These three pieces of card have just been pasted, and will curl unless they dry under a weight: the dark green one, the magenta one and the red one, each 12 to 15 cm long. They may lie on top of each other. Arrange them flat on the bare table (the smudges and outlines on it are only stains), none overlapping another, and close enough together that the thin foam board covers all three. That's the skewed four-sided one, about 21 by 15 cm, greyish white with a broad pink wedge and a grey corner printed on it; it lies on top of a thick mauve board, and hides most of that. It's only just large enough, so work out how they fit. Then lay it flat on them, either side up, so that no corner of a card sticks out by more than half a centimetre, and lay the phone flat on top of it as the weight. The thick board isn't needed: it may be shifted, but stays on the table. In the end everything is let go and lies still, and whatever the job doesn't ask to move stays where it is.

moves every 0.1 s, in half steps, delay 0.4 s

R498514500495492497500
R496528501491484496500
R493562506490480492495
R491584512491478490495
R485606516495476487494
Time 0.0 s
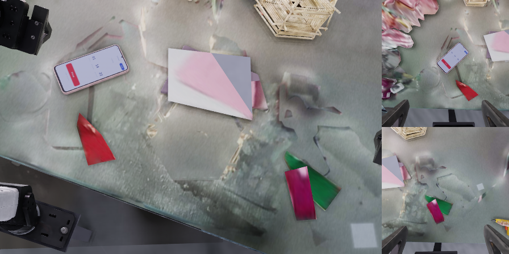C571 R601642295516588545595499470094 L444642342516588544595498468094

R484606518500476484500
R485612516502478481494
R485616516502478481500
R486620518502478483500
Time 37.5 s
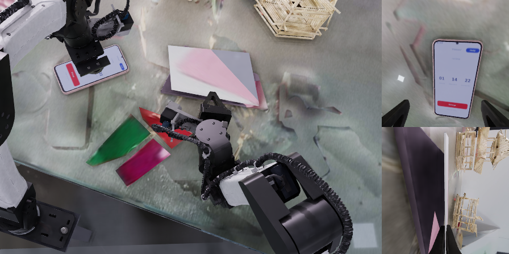C571 R533706342507530595505405530002 L462704364506599514544510411093

R502418500503500495499
R497422507509500502499
R495426513515500505499
R493440514514502507499
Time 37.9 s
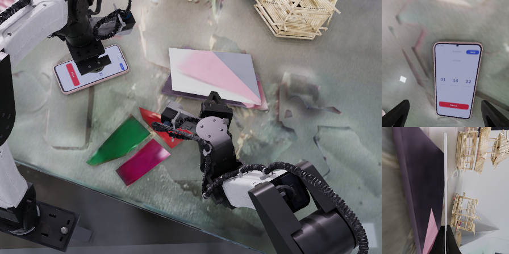C571 R534704341507534594502406534002 L463703365506599514542511410093

R493446514513502505499
R493446516514502507499
R493444516514502507499
R493444516514502507499
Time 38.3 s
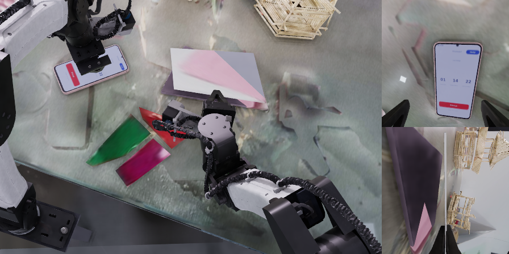C571 R534699340508535593500406535002 L463703365505599514542511410093

R493444516514502507499
R495448513514502507499
R498462509509502504499
R499480504
R500494500
hold
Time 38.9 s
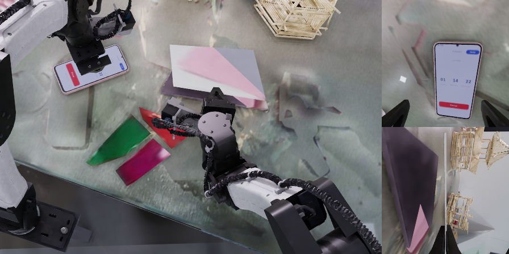C571 R533696341507533594501406533002 L463703365505599514542511410093

R501502498
hold
hold
hold
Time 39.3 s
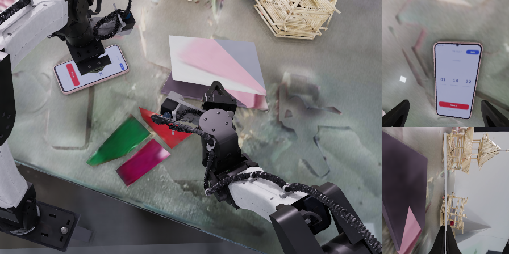C571 R533692342507530595503405530002 L463703365505599514542511410093

hold
hold
R493498497502490501499
R487498497502482501499
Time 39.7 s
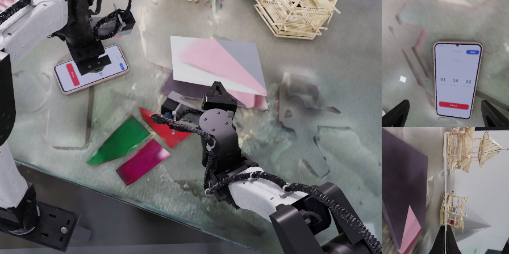C571 R534692342508530595502405530002 L463703365505599514542511410093

R475498487502470501499
R464498479504458501499
R448500454504444499499 L497520495494500501500
R432500436506432499499 L495542489488500503500
R416500413506426501499 L494556485482500504500
R405500399506424501499 L492562483481500506500
R398502388506422501499 L492556483483498506500
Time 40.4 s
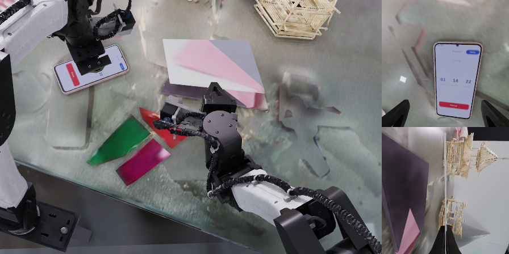C571 R531692340498530595499405530002 L463703365505599514542511410093

R391502382504420501499 L492546485487498505500
R395502383504418501499 L495532489490500502500
R401504383504418501499 L496526491492500502500
R416508396507420503499 L496524491492500502500
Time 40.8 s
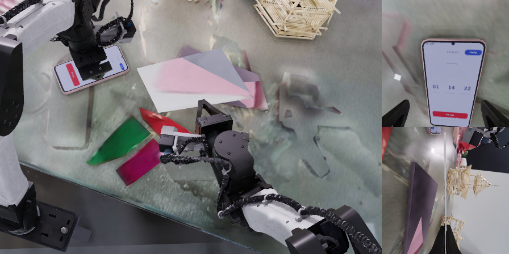C571 R523693329471531591489405529002 L462712363503600505542504409093

R427514404507422503499 L496524491492498502500
R450520436510446506499 L496516493
R470530460510470506499 L497510495
R485552473505484503499 L497510495
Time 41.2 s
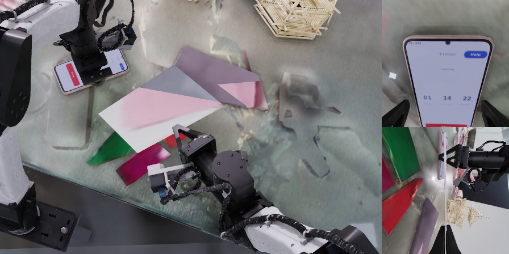C571 R509693314443531576480405524002 L462717361501600500542499409093

R495556477502490501499 L497510495
R495548477502490501499 L497510495496500501493
R497544476502490501499 L497510495496500501493
R496538474498490500499 L496510493496500501486
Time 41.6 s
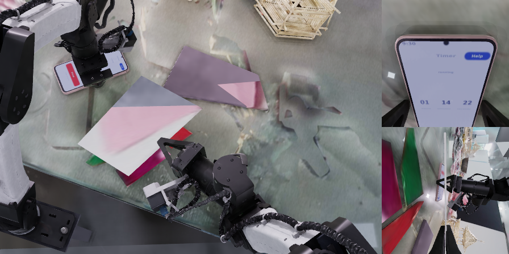C571 R503694308428527563478404516002 L462718361501600499542498409093

R498538472495490497499 L496510493496500501486
R500530471495490497499 L496510491496500501486
R500528471495490497499 L496508491496500501486
R500528471495490497499 L495494487494500501493
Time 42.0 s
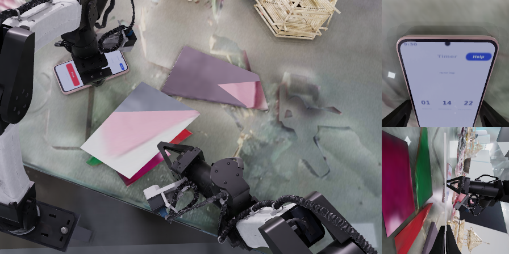C571 R503701308428528563477404516002 L462718361500600499542499409085

R500528471495490497499 L494480483494500501493
R500528471495490497499 L497460476492498502493
R498528472495490497499 L501438469492498502490
R497524476496490499499 L508430472498500500490
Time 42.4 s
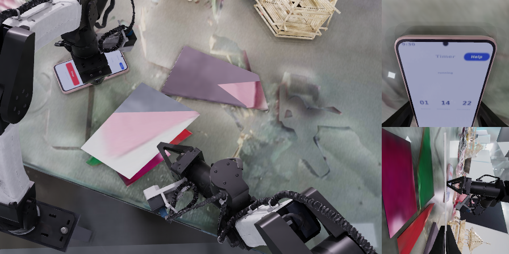C571 R503701308428528563477404516002 L462718361500600499542499409079

R494512485498492500499 L518424479506500499490
R494500491 L516428490510500498490
R497496495 L512432497511498495490
L502440500510498498490
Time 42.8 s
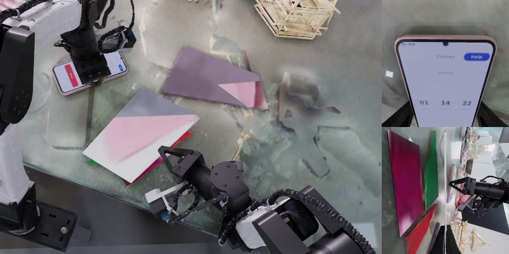C571 R503704306427530562476405518002 L461718359499600495542496409079

L500444500510498498490
L500446500510498498490
L500446502509498496490
L500450502509498496490
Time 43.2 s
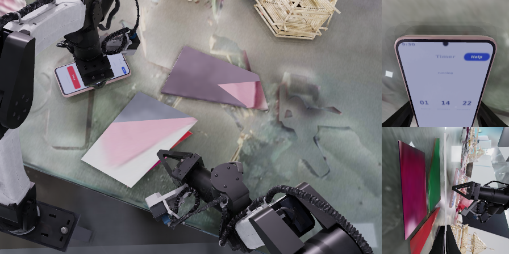C571 R503705304425530560476404517002 L463715357499600495541495409079

L503462503508498498490
L503480503
L501494504
hold
